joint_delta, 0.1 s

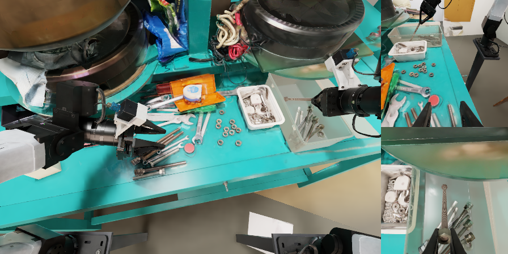R joints -12 82 56 -29 -13 -17, 367 -349 126, 59 11 -80, 15 -99 -2, 16. L joints -17 81 36 -1 64 41, 239 77 145, 2 -95 -31, -100 -3 2, 37. Camera 53 2 551, 47 1 -88, 1 -100 0

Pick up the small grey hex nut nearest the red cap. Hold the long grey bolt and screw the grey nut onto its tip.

R487489430540497470484 L500500500500500500501
